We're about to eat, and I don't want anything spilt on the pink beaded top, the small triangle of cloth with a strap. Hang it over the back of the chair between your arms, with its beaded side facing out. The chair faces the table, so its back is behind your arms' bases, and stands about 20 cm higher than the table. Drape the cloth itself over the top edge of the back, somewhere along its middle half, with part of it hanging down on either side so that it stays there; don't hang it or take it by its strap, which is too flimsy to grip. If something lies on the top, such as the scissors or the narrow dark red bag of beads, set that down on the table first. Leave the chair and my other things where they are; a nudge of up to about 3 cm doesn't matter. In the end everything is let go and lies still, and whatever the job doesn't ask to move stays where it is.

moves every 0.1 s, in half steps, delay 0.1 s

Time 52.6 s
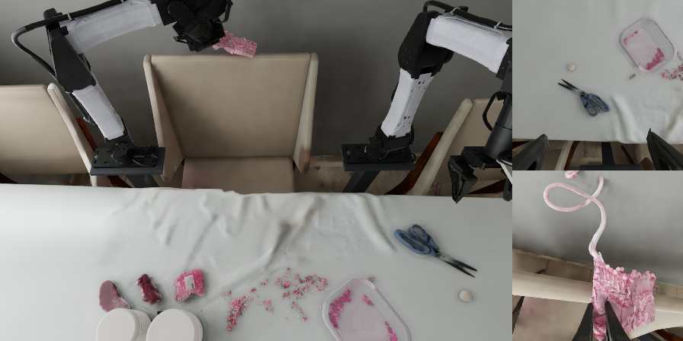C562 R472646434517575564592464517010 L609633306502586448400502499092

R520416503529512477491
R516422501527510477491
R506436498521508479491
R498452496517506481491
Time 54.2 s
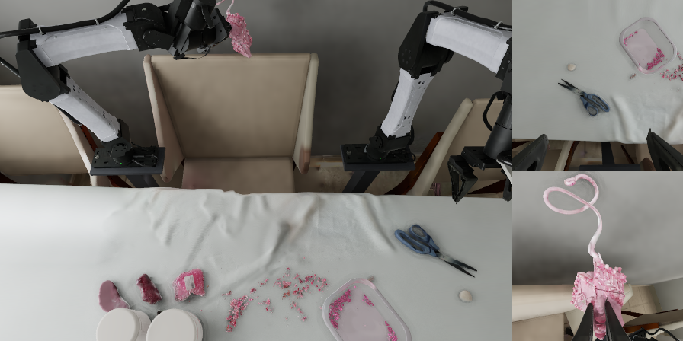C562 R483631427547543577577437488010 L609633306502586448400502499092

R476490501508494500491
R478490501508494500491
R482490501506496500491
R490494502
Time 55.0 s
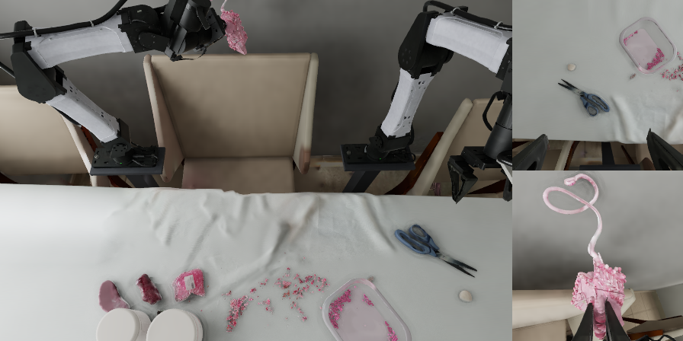C562 R480629427545540580577438487010 L609633306502586448400502499092

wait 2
R498496496498506510491
R496492494495512524491
R496480490493520534491
R506462490491524536491
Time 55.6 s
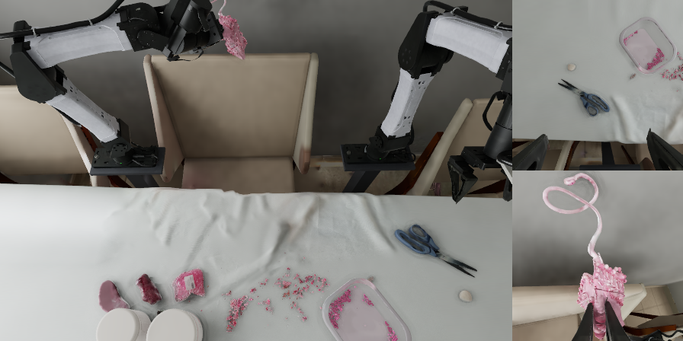C562 R477631425542548577585449486010 L609633306502586448400502499092

R508468490490528540491
R510474494488528542491
R508480494494528542491
R510480496500528540491
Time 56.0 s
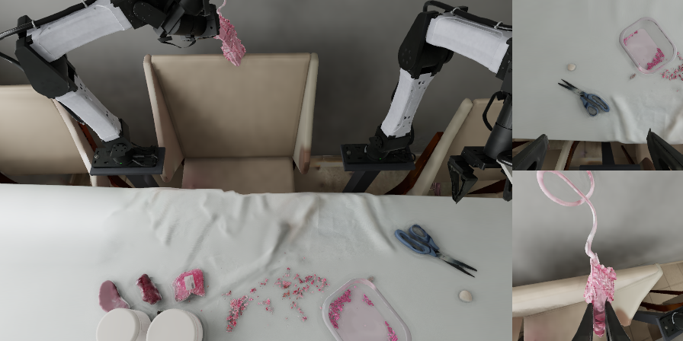C562 R476627423537563568593471476010 L609633306502586448400502499092

R508486498510526540491
R508486498518524541491
R504488500524522541491
R502486500528520543491
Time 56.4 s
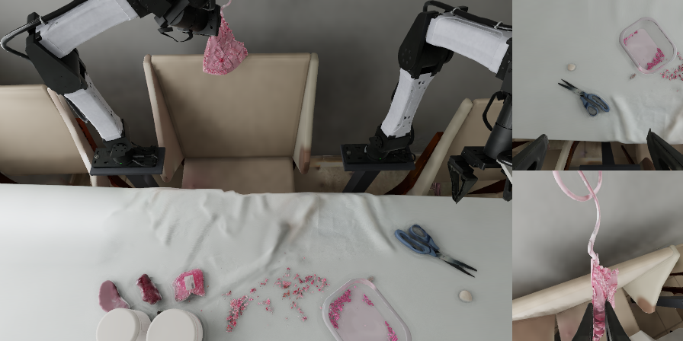C562 R476627422532566568593494463010 L609633306502586448400502499092

R498484504532520543491
R498482506532518543491
R496484506532518543491
R496488506532518545491
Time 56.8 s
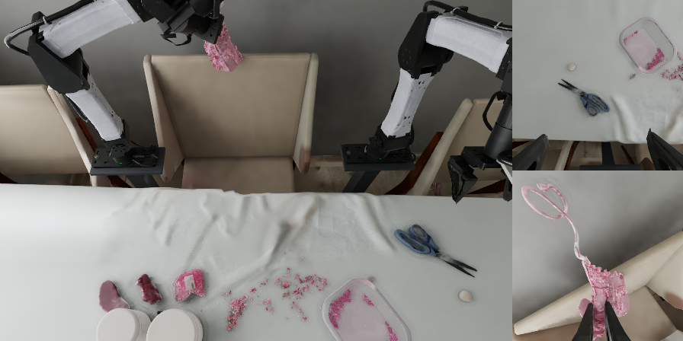C562 R475626421526562574587519454010 L609633306502586448400502499092

R496490506528514539491
R496496506523510535491
R498502506515506525491
R500506506509502516491
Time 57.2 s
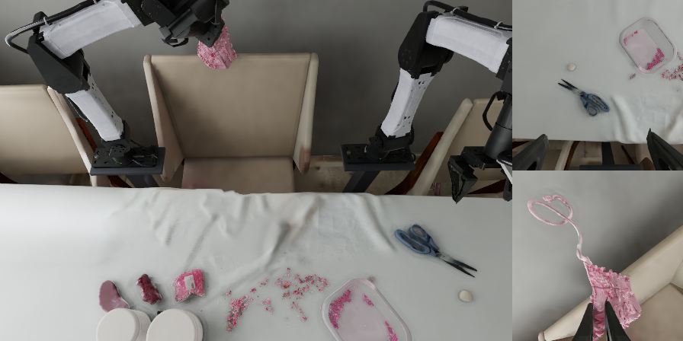C562 R474623421523557579578537450010 L609633306502586448400502499092

R502508506506500510491
R504506504504500506491
R504506502
R502506502
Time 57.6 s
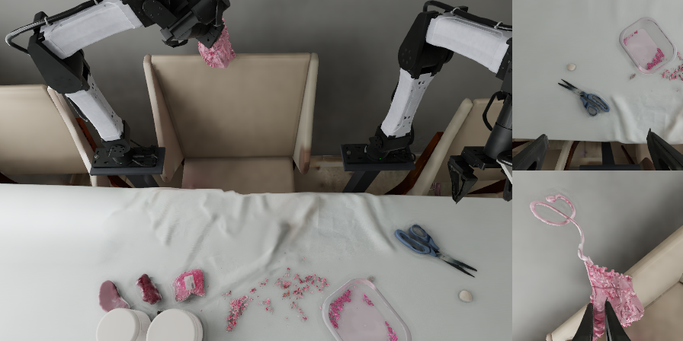C562 R474624421522556580577541451010 L609633306502586448400502499092

R504506502
R504506502
R504506500
R504504500
